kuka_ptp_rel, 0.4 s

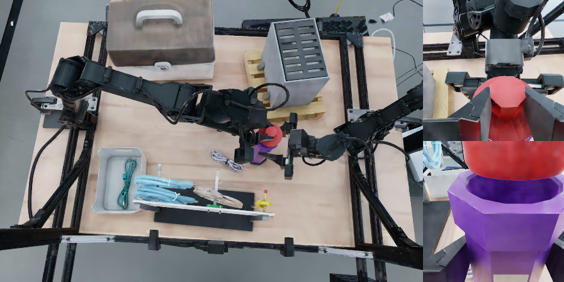R joints 31 77 16 44 35 12, -84 -122 133, 10 96 -24, 99 -11 -2, 54. L joints -9 114 98 -15 -6 -3, -83 -118 241, -4 -86 -50, -100 5 0, 26. Camera -307 12 942, 27 2 -96, 5 -100 0

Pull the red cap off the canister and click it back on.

R: GRIP(13.6)
L: PTP_REL {A1 -0.01, A2 -0.32, A3 -3.62, A4 3.30, A5 0.00, A6 -0.01}
L: GRIP(0.0)
